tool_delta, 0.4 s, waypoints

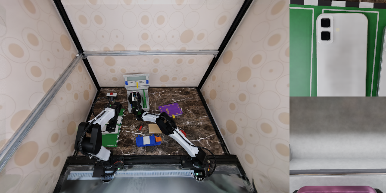R -92 745 661, -10 -12 99, 100 2 10, 71. L -268 808 371, -34 94 -2, -1 1 100, 90. Camera 887, 0 76 64, 100 0 0

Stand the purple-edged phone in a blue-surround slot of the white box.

R495499499501500500521 L498507505497499499499
